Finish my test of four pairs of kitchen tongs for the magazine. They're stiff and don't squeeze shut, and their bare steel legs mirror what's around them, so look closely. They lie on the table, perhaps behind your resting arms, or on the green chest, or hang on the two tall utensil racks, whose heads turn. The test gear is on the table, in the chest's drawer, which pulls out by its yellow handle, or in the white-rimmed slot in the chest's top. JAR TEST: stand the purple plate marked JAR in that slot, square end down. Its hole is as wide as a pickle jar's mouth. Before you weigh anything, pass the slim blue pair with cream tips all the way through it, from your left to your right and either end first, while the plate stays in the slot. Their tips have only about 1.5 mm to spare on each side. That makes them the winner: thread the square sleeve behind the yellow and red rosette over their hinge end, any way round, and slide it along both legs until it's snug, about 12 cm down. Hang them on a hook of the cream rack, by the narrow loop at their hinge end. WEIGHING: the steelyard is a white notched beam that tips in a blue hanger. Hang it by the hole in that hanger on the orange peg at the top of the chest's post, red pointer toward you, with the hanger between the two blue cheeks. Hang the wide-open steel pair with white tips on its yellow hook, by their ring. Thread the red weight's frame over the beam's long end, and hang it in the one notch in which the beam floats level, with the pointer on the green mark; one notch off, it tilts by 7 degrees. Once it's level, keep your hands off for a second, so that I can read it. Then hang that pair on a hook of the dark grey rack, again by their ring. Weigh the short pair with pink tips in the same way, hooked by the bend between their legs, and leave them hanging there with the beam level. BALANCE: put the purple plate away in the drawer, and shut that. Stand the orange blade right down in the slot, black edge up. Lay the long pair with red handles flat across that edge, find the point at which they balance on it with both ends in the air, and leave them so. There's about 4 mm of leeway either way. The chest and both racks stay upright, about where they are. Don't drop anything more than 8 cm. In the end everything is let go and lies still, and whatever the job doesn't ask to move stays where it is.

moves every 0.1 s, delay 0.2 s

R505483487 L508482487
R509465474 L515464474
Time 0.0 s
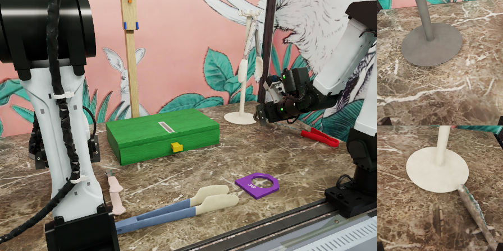C523 R569582475475548584594491533094 L421586409455546576588512546093

R514450463499500500500 L520447462499499499500
R517449460496501499500 L520446457496499497500
R520463457487501496500 L520462452487498491500
R522469458481501495500 L518470450481498487500
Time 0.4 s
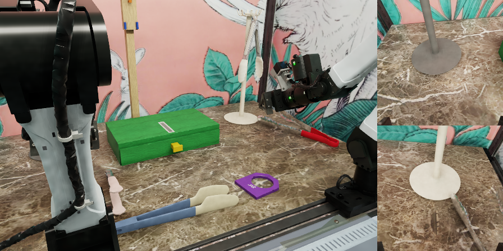C523 R572567468474542587594492533094 L424570402453540579588511547093

R525469458475501494500 L516473446476497483500
R528470456471501494500 L515475442474497480500
R531472455468501494500 L516476439472497478500
R530473451467500495500 L519476438472497477500
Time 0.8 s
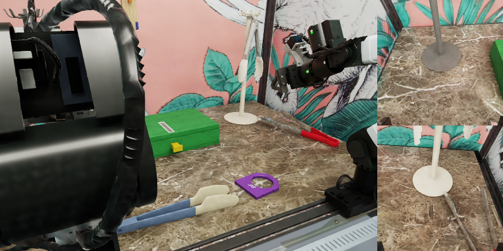C523 R577549458475550583594493533094 L428550390454549574587509548093

R529474449466499495500 L523474438472499476500
R527473447466498495500 L525474439472500476500
R516487456473497497500 L524491454478502481500
R506503466481496498500 L524505470485504486500
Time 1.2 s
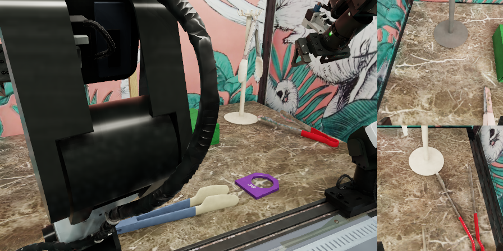C523 R588532450481568570596497529094 L428533374459569560584504553093

R499516475485495499500 L522515482490505490500
R499510483491497499500 L515508489495503494500
R498505490496497500500 L510502494498502497500
R499501494 L507499496
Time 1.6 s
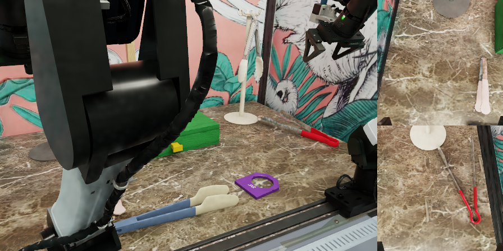C523 R591530442482580557595500530094 L432533366469582548585501553093

R499500497 L505498498
R499499498 L502496499
L501496500
L500496501
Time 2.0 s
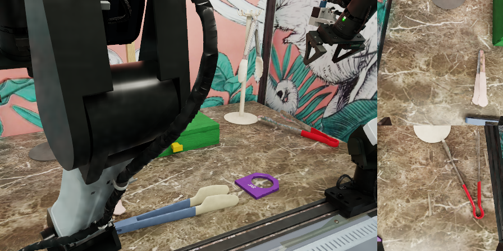C523 R590531441480582554595501533094 L434534365472584547585499552093

L500498501
hold
hold
hold
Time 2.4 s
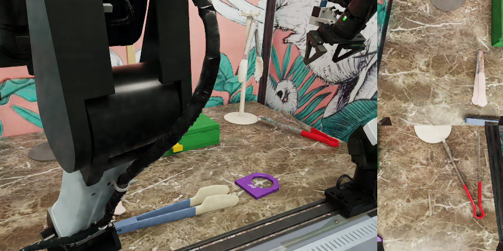C523 R590531440480582554594501533094 L434533364472583548586500552093

R491499495500493500500 L510500505501508500500
R482499489501486501500 L521500510501516500500
R475499484501480501500 L530499514502523500500
R470499481501476502500 L534500514502525500500
R469501480500475501500 L535501513502525500500
R469503480500475501500 L536502513501526499500
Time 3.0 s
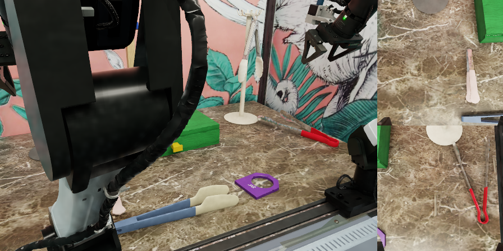C523 R586530438473580553590501544094 L440532368479582553593499538093

R469504480499475501500 L536503513501526499500
R471504479500475501500 L535504513501525499500
R471504479499475501500 L535503513502525500500
R470504479499475501500 L535503513502525500500
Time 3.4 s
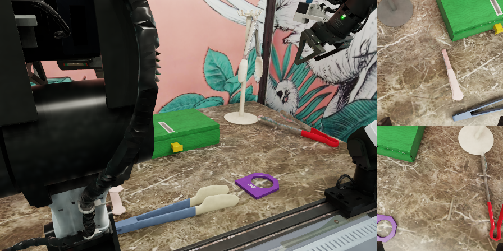C523 R577529432459579546576501565094 L451531372494580560599499511093

R470503479499475501500 L534502515503526500500
R470503479500475501500 L533503516503525500500
R479503485500483501500 L522504514502518500500
R481502487500484501500 L521503513502516500500
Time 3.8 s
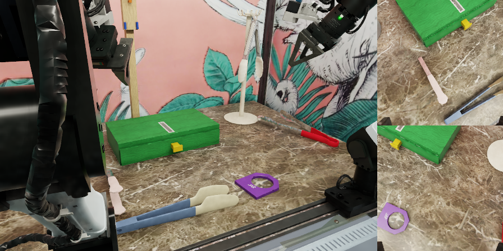C523 R568529426448578535557501582094 L462530375510579561599500484093

R482502489500486501500 L519503513501515500500
R481502489499485501500 L521503512501516500500
R484502492499488501500 L515503511501512499500
R486501493500490501500 L509501508502508499500
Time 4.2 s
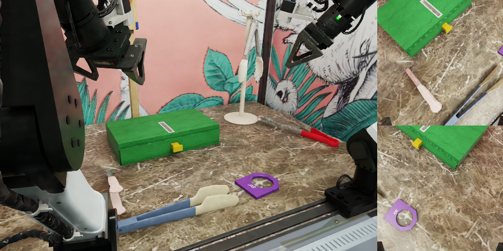C523 R563529422443577527543500590094 L469531378520578559595500468093

R487499493501490502500 L505500506502505499500
R486499493501490502500 L504500505502503500500
R487499494501491502500 L503500504
R487499494500491502500 L502500504
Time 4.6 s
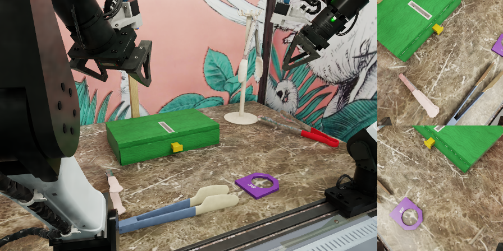C523 R559530420441578521534501594094 L471531380525578557592499461093

R487499494500491501500 L501501504
R489499495500492501500 L501501503
R491498496500494501500 L501502502
R493497498500497502500 L501503501
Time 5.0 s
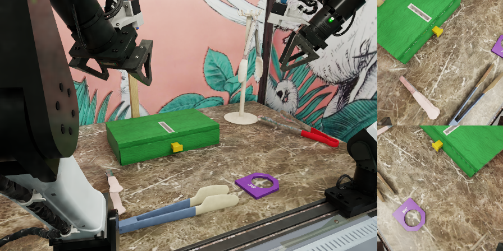C523 R557530418439578516527501596094 L472531380525578558592500460093

R494497499501497502500 L501503500
R495497499500498502500 L501503499
R495497499 L501502500
R496498499
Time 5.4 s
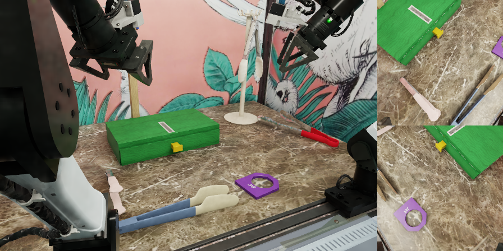C523 R556530418439578515525501597094 L472531381525577558592500460093

R497498500
R498498500
R499498500
hold
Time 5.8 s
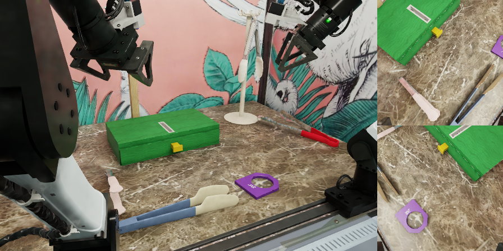C523 R555530418438577514524502597094 L472531381525577558591500459093

hold
hold
hold
R503499515503504504485 L502506508499497499463
R506497530506507509485 L504513516498493499463
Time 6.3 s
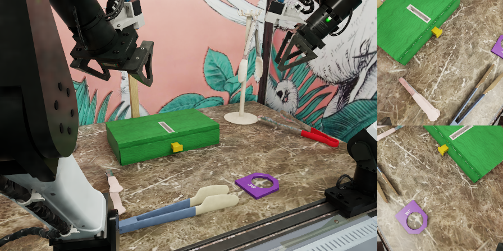C523 R555529418437577514523501597094 L472532381525578558591500459093

R507498533506508510491 L502514517498492499480
R508499536507507511500 L499513521498488500500
R506498537508506512500 L497513525499485501500
R506498534508505511500 L499512523499487501500
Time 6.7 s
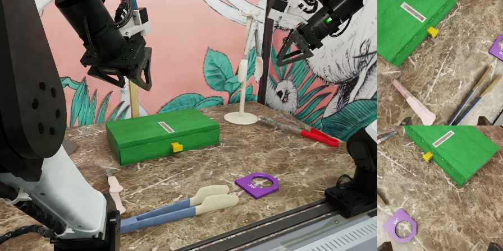C523 R557528426433571523532500595079 L475536383526579556592497461057

R507497535508505512500 L499515526499484501500
R507496536508505513500 L500518531499481501500
R508497537508506512500 L502521533499480500500
R509498537508505512500 L502523535499478501500
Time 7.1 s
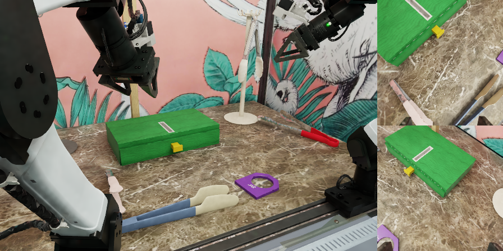C523 R560527437428561534540497591079 L477542390521581554595496469057

R510497538508506512500 L502522536501477501500
R511496538508507513500 L502521536501477501500
R512496539508507513500 L502523536501477501500
R513495539508508514500 L503523536501476501500
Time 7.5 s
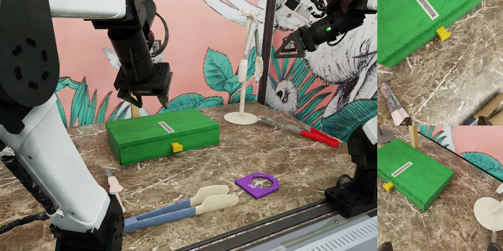C523 R564526449425550544548495588079 L482551399513584552598495483057

R514494540508508514500 L504523535501477501500
R515494539508508514500 L504524534501477501500
R517493540508509514500 L503522535502477501500
R517493539508509514500 L504519535503478501500
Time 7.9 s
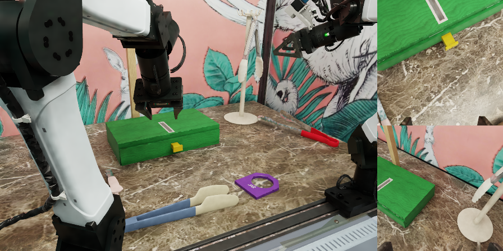C523 R568526460424537553555495583079 L486562408504587550600495501057

R518492538508509514500 L505516537504478501500
R519492537509509514500 L506515538505478501500
R520491535508509513500 L505514535505479502500
R516493525507508510500 L501507526505483502500
